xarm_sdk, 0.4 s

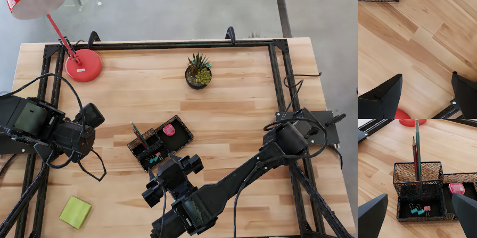R -133 19 174, 67 49 -56, 56 -83 -5, 64. L -42 246 182, 15 -9 -98, -57 80 -16, 48. Camera -223 -24 869, 31 -2 -95, -3 -100 1
right.set_servo_cartesian([-133.3, 18.5, 174.1, -174.7, -55.9, 29.9])
right.set_gripper_position(684)
left.set_servo_cartesian([-41.6, 246.0, 182.1, -170.9, 4.0, -143.9])
left.set_gripper_position(516)

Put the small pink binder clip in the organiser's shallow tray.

finish()
